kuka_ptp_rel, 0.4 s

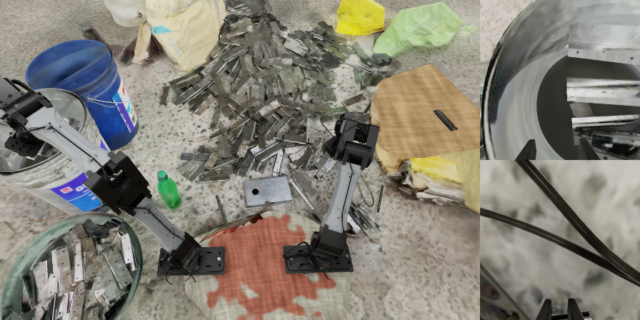R joints -21 151 107 -38 3 31, 465 -384 14, 10 -9 -99, -79 -61 -2, 15. L joints 54 112 127 -67 -18 -22, 242 625 434, 8 65 -75, 99 -13 -1, 35. Camera -193 44 1030, 54 0 -84, -2 -100 -1

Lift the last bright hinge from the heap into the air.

R: PTP_REL {A1 -0.50, A2 -1.95, A3 -4.01, A4 2.20, A5 -0.18, A6 -0.74}
R: GRIP(14.4)
L: GRIP(36.0)
